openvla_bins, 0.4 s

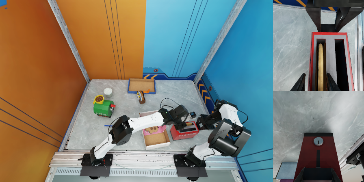R 433 252 788, -36 63 69, 13 76 -63, 36. L 320 221 766, 69 36 63, 16 77 -62, 34. Camera 882, 0 -64 -77

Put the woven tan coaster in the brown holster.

128 128 128 128 128 128 0 128 128 128 127 128 129 93
